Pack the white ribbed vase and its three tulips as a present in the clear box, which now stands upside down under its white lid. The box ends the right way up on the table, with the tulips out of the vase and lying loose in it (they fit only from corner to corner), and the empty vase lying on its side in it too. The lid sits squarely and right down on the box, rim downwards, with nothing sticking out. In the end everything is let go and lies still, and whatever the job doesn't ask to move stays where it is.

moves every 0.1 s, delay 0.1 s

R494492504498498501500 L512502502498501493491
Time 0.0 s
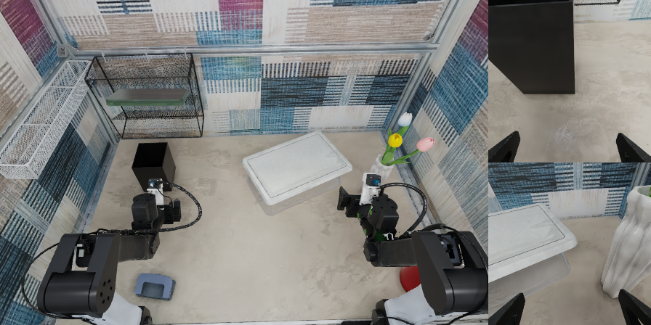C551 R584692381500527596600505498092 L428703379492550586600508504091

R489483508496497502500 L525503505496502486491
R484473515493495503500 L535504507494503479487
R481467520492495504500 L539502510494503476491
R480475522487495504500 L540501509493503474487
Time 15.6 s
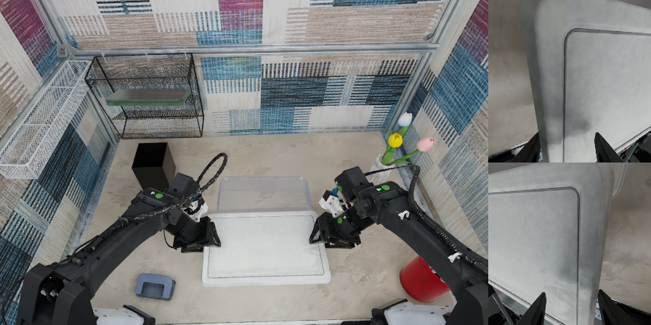C551 R545686329452588499588548499050 L474688328545589499589455504050

R477491471501497513500 L529483474505503485500
R477494464501497513500 L529485468504503485500
R477499465502497513500 L529491469505503484500
R478506469502498513500 L530497474505502484500
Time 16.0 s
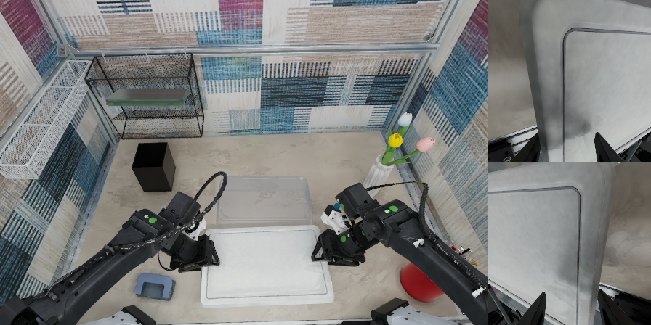C551 R545687319453588498588547501050 L474689317544590499590456504050

R478505483502499513500 L530496487505502484500
R478513496503500513500 L530503500506502484500
R477520506505501513500 L530510509507501484500
R477521508505500513500 L530511511508502484500
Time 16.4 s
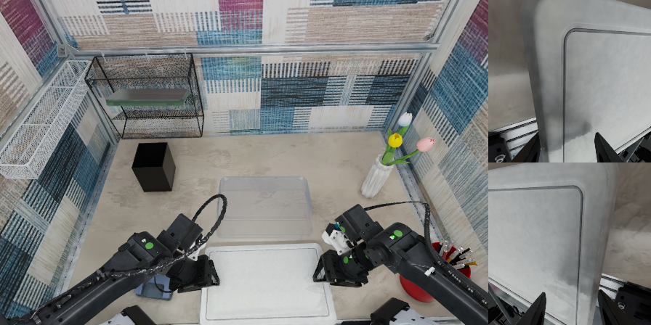C551 R545695309452588494588548500050 L474698308545589497589456506050

R477521510506499513500 L530512512509502484500
R478522513507499513500 L529513515509502485500
R479522513507499512500 L528512515509503486500
R480519513507500511500 L526509516508503487500
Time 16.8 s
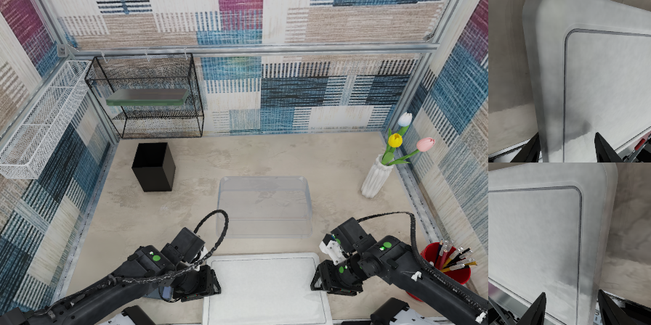C551 R545707308453588494588547499050 L474709306545589497589455507050

R483512513506500510500 L522505515508502489500
R486511512506500508500 L518504514507502491500
R490506512506500508500 L515500514507502491500
R493504512506500508500 L512497514507502491500
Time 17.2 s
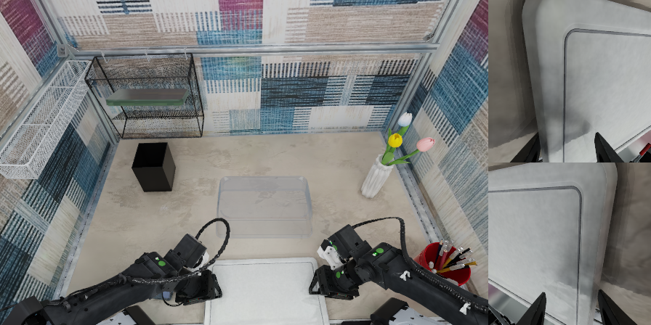C551 R545713308452588494588548499050 L474715306545589497589455507050

R495500511506500508500 L510494512506502491500
R498500508505499507500 L507494510505503491500
R501500504503498506500 L503494506504504493500
R505502503503498504500 L499495504504504494500
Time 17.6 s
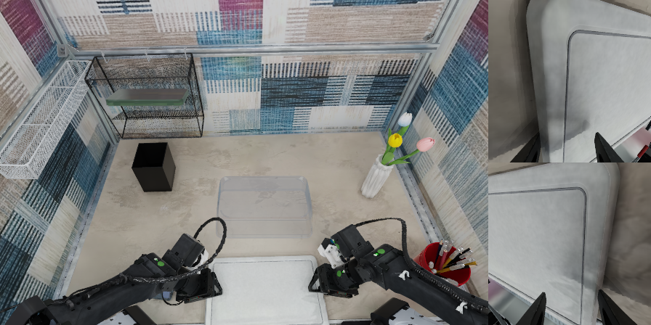C551 R545713310448585497585552499050 L474715309550587500587450507050

R511498500502498502500 L493491501503504496500
R516494498 L488488499502504498500
R516476496 L487472497501504499500
R513459496 L489456496500505499500
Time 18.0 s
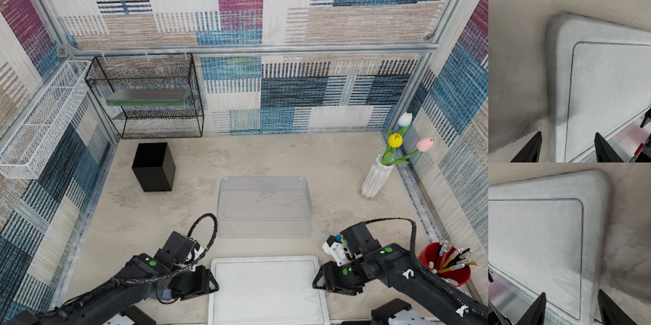C551 R550711312447585499585553499050 L470712310552586503585448506050

R507465496500497501500 L495460497500505499500
R505483491498497500500 L498476495499505500500
R504501486495498499500 L498495489496505501500
R503504490496499499500 L499499492497504501500
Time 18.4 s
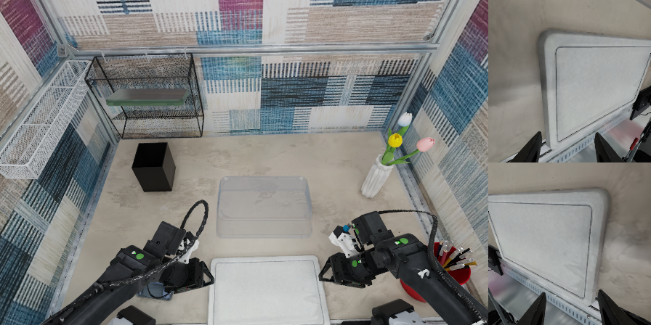C551 R551701312446584500584554502050 L469703310553585503585447504050

R501503494 L501497496499503500500
R501503497 L502497499500503499500
R500502498 L502496500
R500503498 L502496501
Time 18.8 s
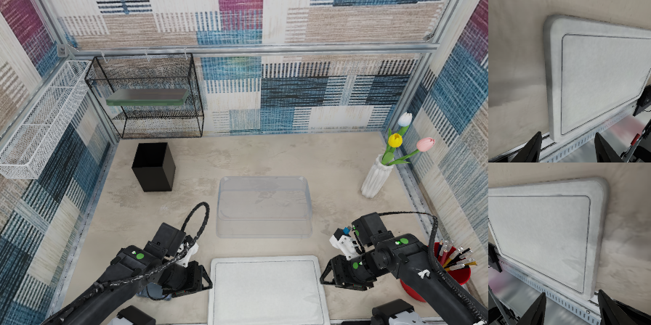C551 R551701311446584498584554501050 L469703309552585500585448504050

R500502498 L502496502
L501497502
L501499502
L500499501
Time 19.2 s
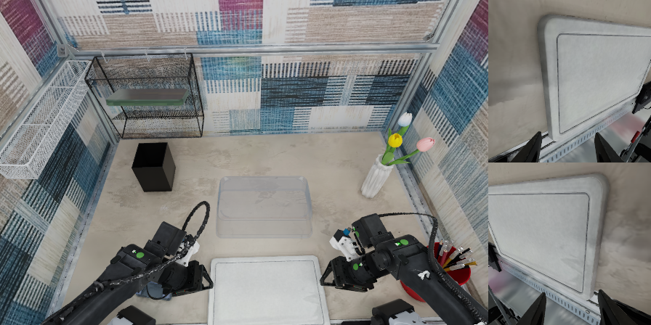C551 R551702311446584498584554501050 L469702309553585500585447502050

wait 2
R499502516506499503505 L502498516507501497505
R497503530513498506505 L503497531513503494505
R497503530513497506500 L504496530513503494500
R495502535518495508506 L506495536518505492506
